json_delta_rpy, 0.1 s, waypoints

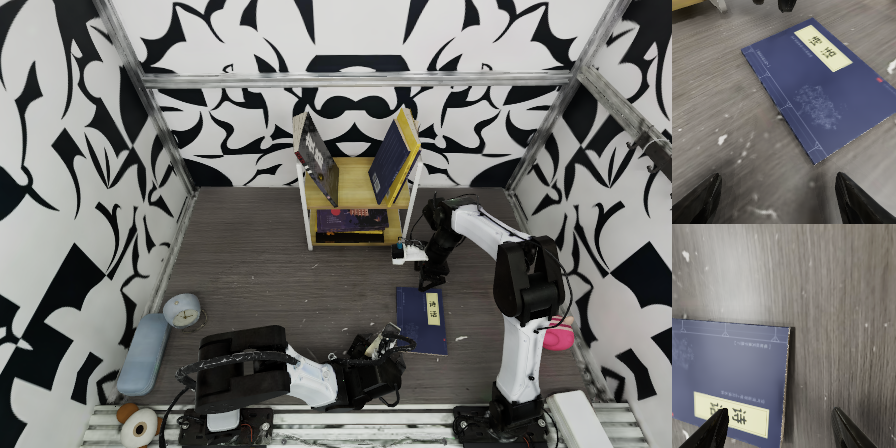R 348 -174 58, -19 27 -94, 98 -4 -21, 71. L 164 -58 33, 68 -47 -56, -59 -81 -4, 81. Camera -120 67 891, 62 -1 -78, -1 -100 0

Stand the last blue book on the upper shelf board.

{"right": {"position": {"x": -22.6, "y": -5.2, "z": -15.2}, "rotation": {"roll": 4.0, "pitch": 9.1, "yaw": 2.1}, "grip": 0.83}, "left": {"position": {"x": 2.3, "y": -25.2, "z": -8.1}, "rotation": {"roll": -2.7, "pitch": -1.9, "yaw": 1.3}}}
